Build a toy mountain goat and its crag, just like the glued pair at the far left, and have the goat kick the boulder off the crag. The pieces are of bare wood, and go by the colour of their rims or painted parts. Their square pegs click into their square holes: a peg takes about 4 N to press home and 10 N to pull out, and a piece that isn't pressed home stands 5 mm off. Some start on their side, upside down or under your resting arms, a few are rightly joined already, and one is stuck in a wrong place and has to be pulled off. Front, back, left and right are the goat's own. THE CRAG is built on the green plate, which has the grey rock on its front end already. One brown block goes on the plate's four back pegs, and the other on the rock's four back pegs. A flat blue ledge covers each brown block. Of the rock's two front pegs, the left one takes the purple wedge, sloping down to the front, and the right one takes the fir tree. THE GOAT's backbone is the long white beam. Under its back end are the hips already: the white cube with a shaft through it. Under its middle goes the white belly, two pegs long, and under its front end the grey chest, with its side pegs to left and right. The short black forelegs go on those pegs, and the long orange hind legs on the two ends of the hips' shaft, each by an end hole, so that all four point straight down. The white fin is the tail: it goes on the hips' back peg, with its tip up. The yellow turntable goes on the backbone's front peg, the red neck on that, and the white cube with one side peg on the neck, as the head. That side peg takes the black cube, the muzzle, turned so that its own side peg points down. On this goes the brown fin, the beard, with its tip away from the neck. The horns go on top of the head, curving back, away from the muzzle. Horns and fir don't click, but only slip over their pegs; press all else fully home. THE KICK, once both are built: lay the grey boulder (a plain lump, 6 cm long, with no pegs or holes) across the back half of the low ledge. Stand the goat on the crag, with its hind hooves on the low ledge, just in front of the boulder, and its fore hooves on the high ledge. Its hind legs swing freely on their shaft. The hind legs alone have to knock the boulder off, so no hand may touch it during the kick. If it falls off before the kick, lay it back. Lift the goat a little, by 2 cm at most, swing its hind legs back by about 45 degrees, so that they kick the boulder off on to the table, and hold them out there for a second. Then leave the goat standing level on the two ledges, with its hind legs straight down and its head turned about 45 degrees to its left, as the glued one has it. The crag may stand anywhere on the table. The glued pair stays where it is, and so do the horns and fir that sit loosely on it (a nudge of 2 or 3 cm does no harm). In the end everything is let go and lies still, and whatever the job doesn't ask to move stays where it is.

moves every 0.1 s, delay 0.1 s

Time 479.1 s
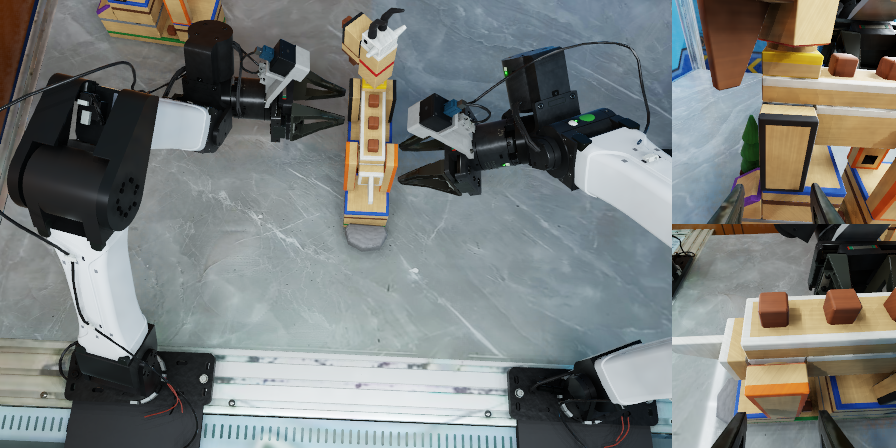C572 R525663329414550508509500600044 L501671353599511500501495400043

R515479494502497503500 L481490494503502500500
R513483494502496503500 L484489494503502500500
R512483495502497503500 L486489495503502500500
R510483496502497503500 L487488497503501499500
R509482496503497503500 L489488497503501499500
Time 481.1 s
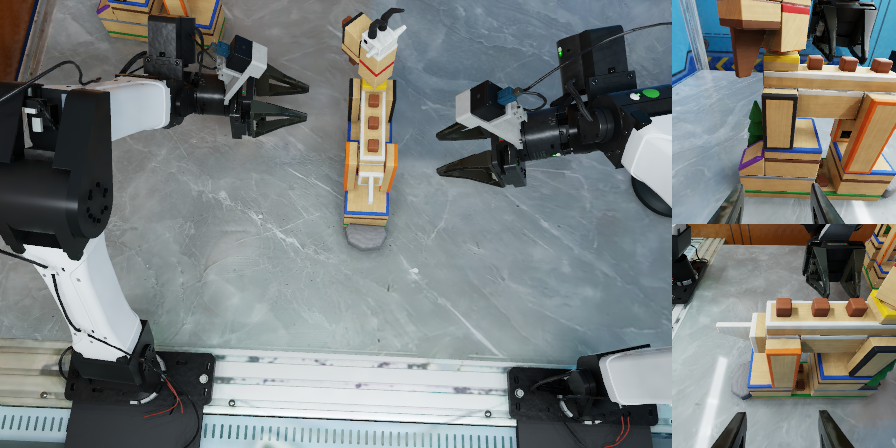C572 R534655327412548506506498600044 L490667352599511499499497400044

hold
hold
hold
hold
hold
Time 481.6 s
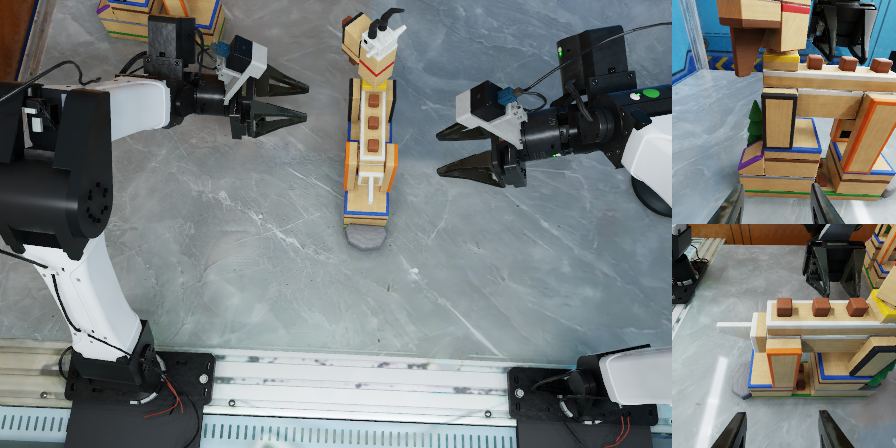C572 R534655327412548506506498600044 L490667352599511499499497400044

hold
hold
hold
hold
hold
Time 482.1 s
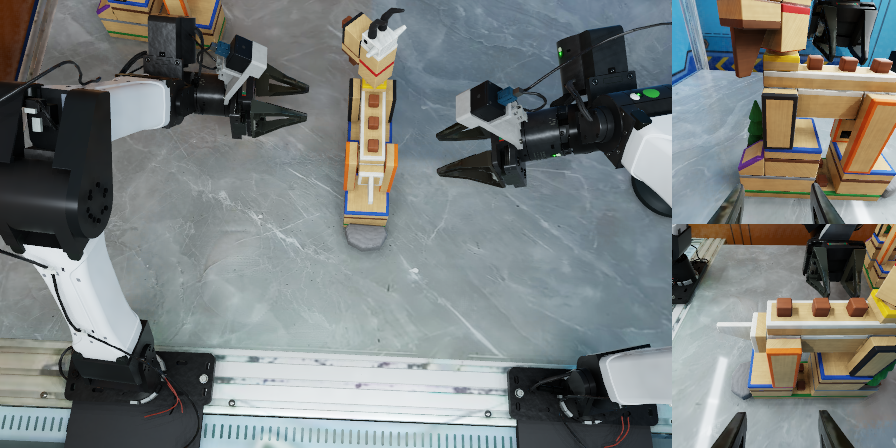C572 R534655327412548506506498600044 L490667352599511499499497400044

hold
hold
hold
hold
hold
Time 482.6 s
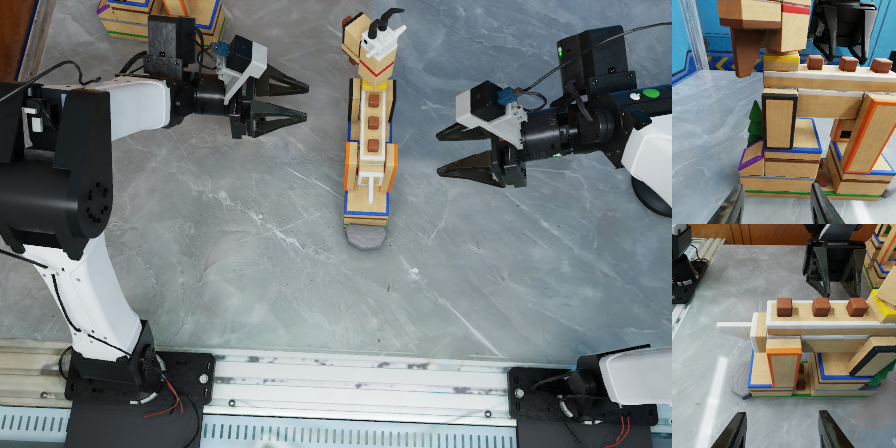C572 R534655327412548506506498600044 L490667352599511499499497400044

done
